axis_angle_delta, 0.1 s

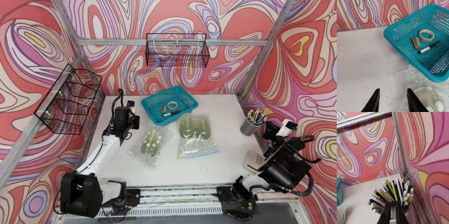R 305 -513 202, 100 -5 0, -5 -96 -26, 6. L 367 242 190, 79 -13 -60, -17 -99 0, 37. Camera -141 67 862, 63 -2 -77, -3 -100 1

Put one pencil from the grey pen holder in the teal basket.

right position: -0.5 -0.3 1.3; rotation: -1.00 -0.01 -0.09 0.4; gripper: 0.0
left rotation: -0.16 -0.99 -0.01 0.1; gripper: 3.7
